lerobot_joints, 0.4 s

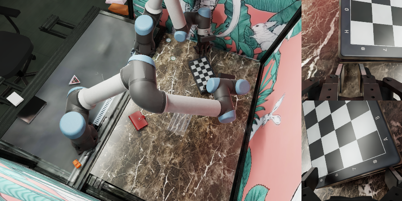R joints -210 -36 55 -95 -62 -86, 537 221 48, -42 31 -85, 87 42 -28, 85. L joints -116 -79 144 -171 -112 53, 401 453 37, 29 -35 -89, -77 -64 0, 20. Camera 488 -523 1135, -20 42 -89, 90 44 0
{"right_j1.pos": -209.7, "right_j2.pos": -35.6, "right_j3.pos": 54.6, "right_j4.pos": -94.8, "right_j5.pos": -61.5, "right_j6.pos": -85.8, "right_grip.pos": 100, "left_j1.pos": -115.6, "left_j2.pos": -79.1, "left_j3.pos": 143.9, "left_j4.pos": -170.8, "left_j5.pos": -111.8, "left_j6.pos": 52.7, "left_grip.pos": 23}

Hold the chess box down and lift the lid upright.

{"right_j1.pos": -209.6, "right_j2.pos": -41.1, "right_j3.pos": 61.1, "right_j4.pos": -99.2, "right_j5.pos": -62.3, "right_j6.pos": -89.0, "right_grip.pos": 100, "left_j1.pos": -116.2, "left_j2.pos": -78.0, "left_j3.pos": 145.7, "left_j4.pos": -175.9, "left_j5.pos": -114.2, "left_j6.pos": 51.3, "left_grip.pos": 42}
